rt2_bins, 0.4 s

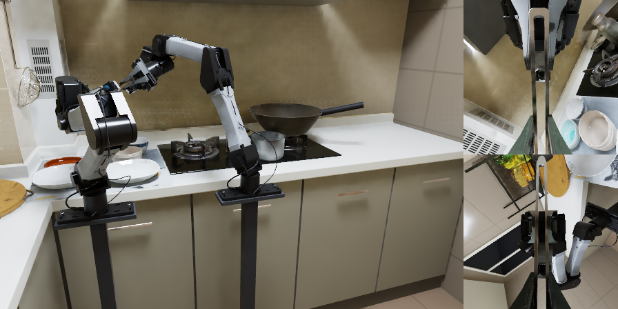R 238 120 331, -46 82 -33, -29 -49 -82, 17. L 258 177 291, 78 -62 11, -28 -50 -82, 17. Camera -940 131 467, 90 -29 -32, -30 -95 0

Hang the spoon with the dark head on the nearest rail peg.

0 128 129 129 129 126 128 117 128 128 128 128 128 127 255
